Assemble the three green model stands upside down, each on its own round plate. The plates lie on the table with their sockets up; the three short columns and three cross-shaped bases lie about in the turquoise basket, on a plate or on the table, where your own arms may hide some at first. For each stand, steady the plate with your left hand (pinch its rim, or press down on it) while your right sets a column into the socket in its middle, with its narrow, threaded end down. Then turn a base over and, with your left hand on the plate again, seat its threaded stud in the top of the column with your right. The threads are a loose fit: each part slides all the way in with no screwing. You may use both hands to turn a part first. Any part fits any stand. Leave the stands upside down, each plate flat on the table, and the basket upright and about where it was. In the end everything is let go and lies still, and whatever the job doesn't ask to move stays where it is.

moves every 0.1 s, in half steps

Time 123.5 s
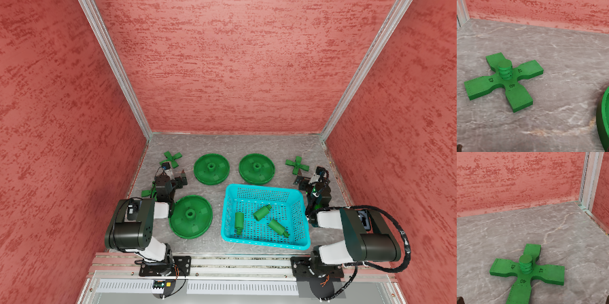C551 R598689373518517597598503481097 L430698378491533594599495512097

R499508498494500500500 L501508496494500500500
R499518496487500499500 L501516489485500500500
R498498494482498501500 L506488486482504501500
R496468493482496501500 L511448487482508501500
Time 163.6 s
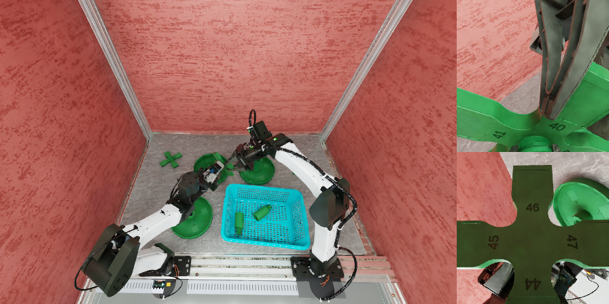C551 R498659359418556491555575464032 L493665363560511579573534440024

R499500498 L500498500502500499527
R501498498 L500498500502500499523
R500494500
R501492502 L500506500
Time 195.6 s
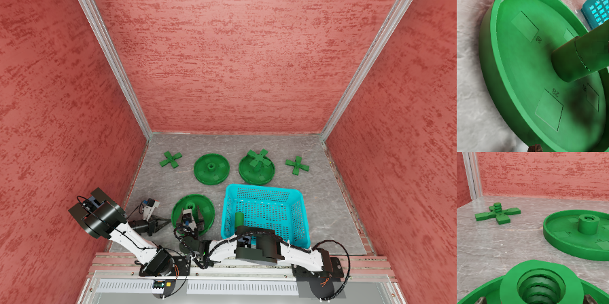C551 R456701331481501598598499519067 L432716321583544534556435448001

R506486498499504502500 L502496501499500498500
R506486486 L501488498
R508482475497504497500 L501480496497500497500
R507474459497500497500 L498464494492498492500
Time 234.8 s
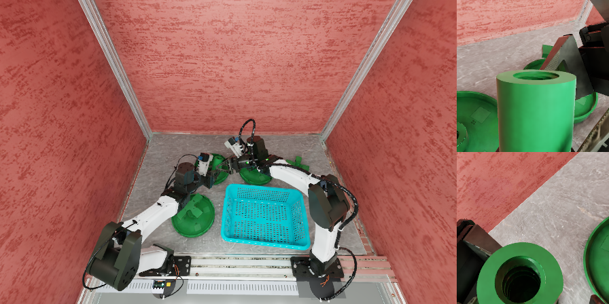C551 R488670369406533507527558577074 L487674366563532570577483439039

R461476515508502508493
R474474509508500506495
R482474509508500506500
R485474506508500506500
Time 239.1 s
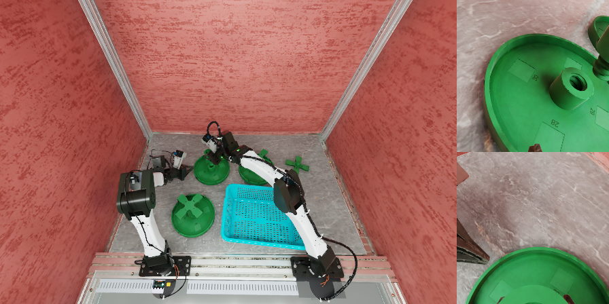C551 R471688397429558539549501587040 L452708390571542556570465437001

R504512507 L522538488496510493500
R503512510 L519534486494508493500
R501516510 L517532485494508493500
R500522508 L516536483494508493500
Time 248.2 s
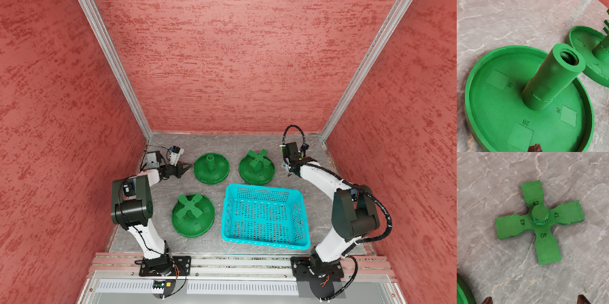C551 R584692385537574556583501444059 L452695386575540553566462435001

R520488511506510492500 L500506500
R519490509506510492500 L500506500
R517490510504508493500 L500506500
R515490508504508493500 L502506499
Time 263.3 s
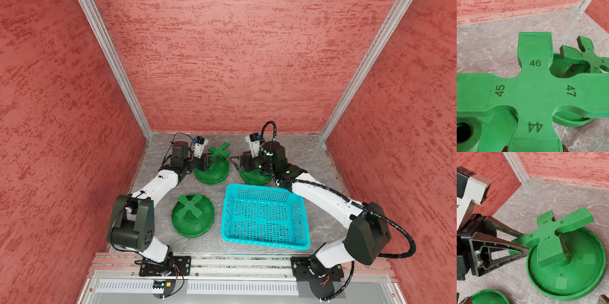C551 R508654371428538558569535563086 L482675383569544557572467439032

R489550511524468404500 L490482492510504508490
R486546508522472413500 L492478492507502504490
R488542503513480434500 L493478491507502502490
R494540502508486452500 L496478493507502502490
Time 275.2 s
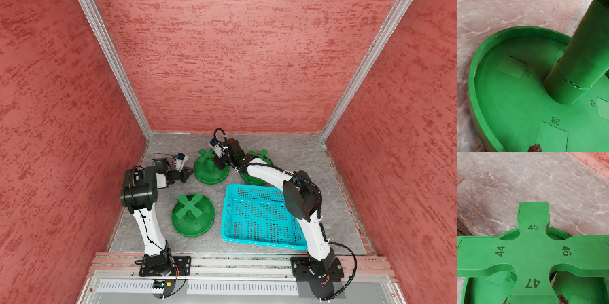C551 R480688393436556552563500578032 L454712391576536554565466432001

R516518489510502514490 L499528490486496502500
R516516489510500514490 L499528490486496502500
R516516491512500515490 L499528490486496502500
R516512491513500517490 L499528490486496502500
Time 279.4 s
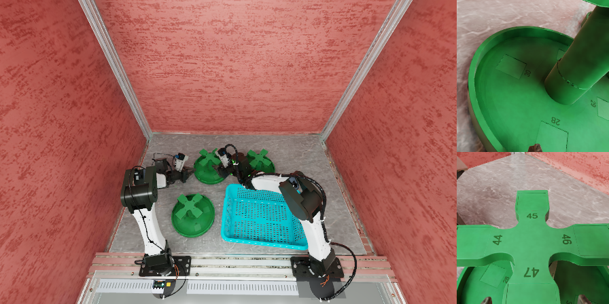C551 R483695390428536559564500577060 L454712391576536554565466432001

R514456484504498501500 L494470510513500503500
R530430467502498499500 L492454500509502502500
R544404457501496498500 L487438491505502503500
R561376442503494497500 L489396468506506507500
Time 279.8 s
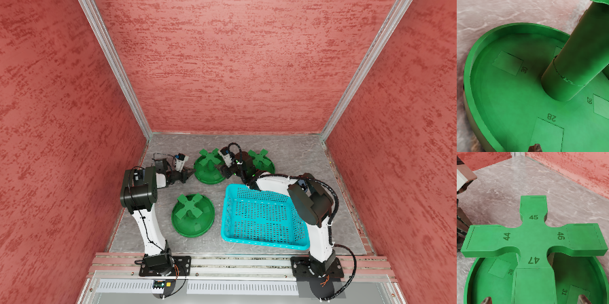C551 R488686385428537560564500577060 L454712389576538552564464432001

R572364428505492496500 L489354451511508509500
R581376409505490495500 L494318427523512515500
R584392398504486491500 L503312406525514516500
R587418387501484487538 L515332382523516516540
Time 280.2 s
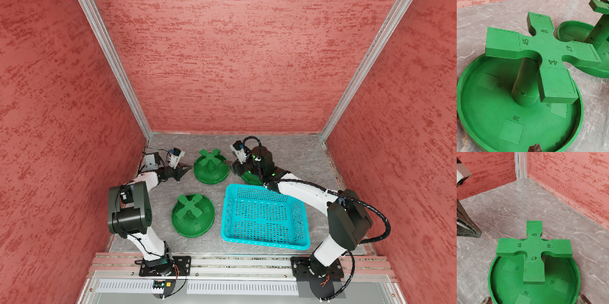C551 R502662373427532560562496578068 L454688378575540552564474428010

R589434380498482486538 L522352368519516516540
R595452370498480484520 L534366360516518514540
R598460365495476483500 L544370357516518514540
R599470361495472481500 L554366363520516513540
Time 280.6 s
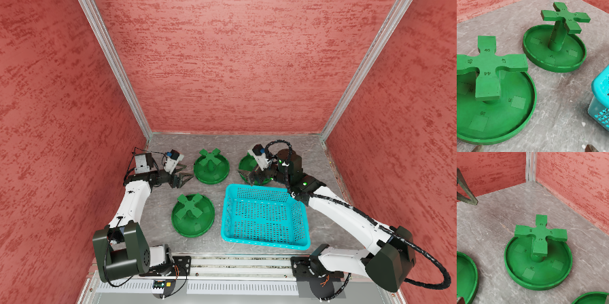C551 R518648355424532557557491581096 L458669358576543549560484422076

R598476357493470481500 L560358371525514514528
R594482350490468480500 L563348381529514515513
R591486347486466481500 L560346386531512514505
R584480344485468481500 L550358380526508512500
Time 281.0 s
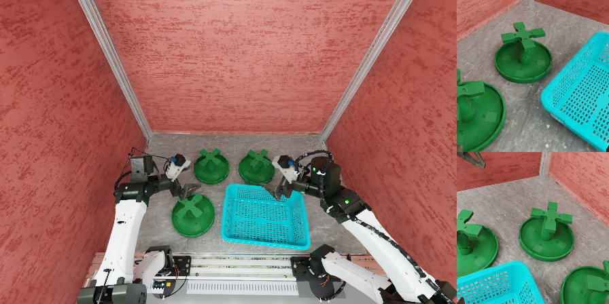C551 R536639336422536551550487586096 L469648339578542546551498414096

R577464342483472484500 L542372372520506511500
R560444357486478487500 L529380372515504510500
R549430377489484491500 L523382373511506511500
R531442409492488494500 L512400401512504507500
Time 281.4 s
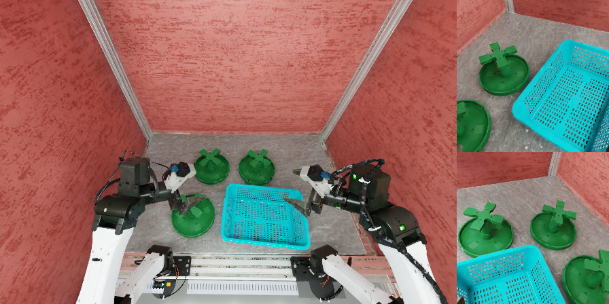C551 R546626319421538548545483587096 L476632322579543543544508411096

R518464437492490494500 L505418426513504503500
R504498462488490495500 L493454460508496500500
R499508480489490497500 L492468477508494498500
R494512487491492498500 L492472488509494495500
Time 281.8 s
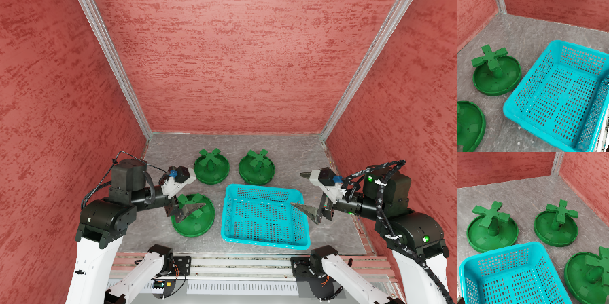C551 R550621313421540547544483588096 L477626314579546540541509409096

R493506489494492500500 L493470489513496494500
R493502489496492499500 L495466491515496494500
R493502491496494499500 L497466488515498494500
R493500491498494501500 L497466490515498494500
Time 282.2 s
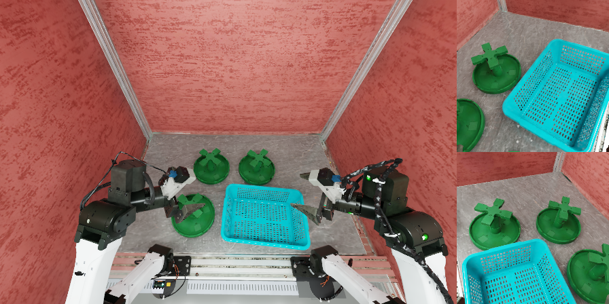C551 R549622313421541546544485589096 L477625313579545541542509410096

R496498493 L496468493515498494500
R496496495 L499480498510498497500
R499498496 L501490502
L501496504
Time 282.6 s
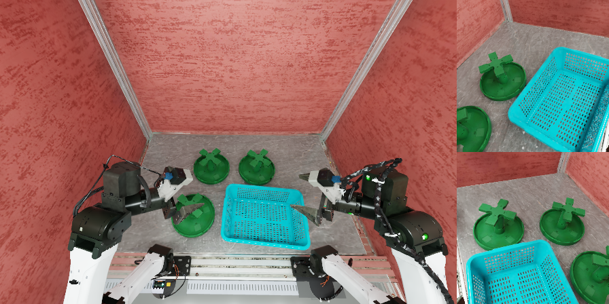C551 R549622312420541544542485590096 L477622312579542544543513411096

hold
hold
hold
hold
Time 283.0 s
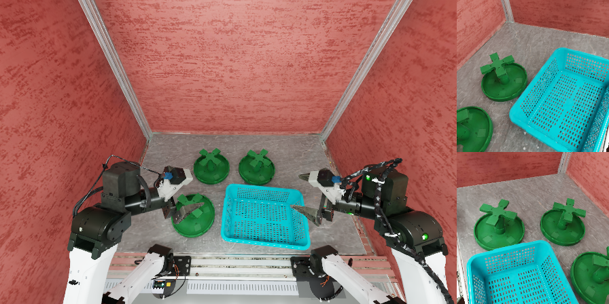C551 R549622312420541544542485590096 L477622313579541545543514411096

hold
hold
hold
hold
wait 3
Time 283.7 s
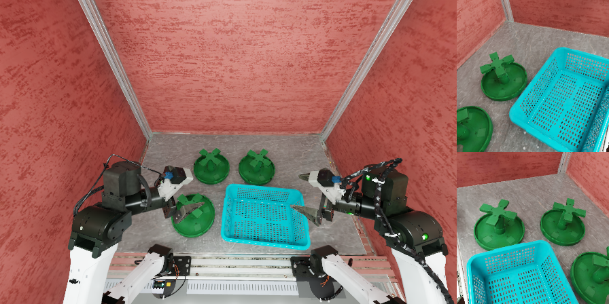C551 R549622312420541544542485590096 L477622313579542545543513411096

hold
hold
hold
hold
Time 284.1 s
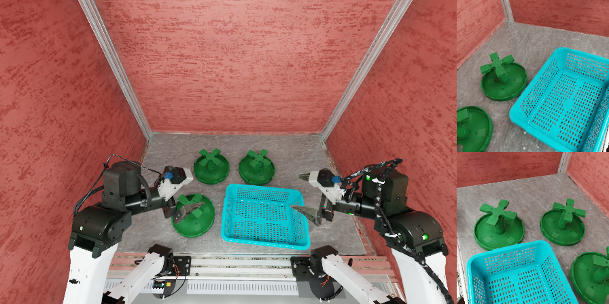C551 R549621312420541544542485590096 L477622313579542545543513411096

done
